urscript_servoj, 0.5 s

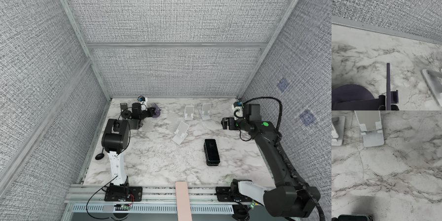R joints -1 68 66 -48 -3 -2, 324 -302 225, 65 2 -76, 3 -100 0, 98. L joints -6 119 66 31 29 -24, 535 164 98, 75 -57 -34, -34 -77 54, 4. Camera -127 67 876, 64 1 -77, 0 -100 -1
servoj([-0.0208, 1.1827, 1.1483, -0.8313, -0.0502, -0.0374]) # right
rq_move(1) # right
servoj([-0.1046, 2.0829, 1.1500, 0.5328, 0.5053, -0.4136]) # left
rq_move(246) # left

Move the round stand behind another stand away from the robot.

servoj([-0.1071, 2.1135, 1.1684, 0.5124, 0.5087, -0.4038]) # left
rq_move(255) # left
